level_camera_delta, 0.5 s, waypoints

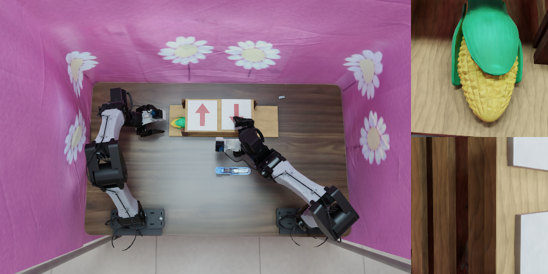R 111 1227 240, -38 69 62, 1 -66 75, 94. L -170 1272 277, 76 64 4, 6 -1 -100, 66. Camera 1314, 0 99 17, 100 0 0

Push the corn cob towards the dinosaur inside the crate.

R504507502499501499500 L499500500499500500501
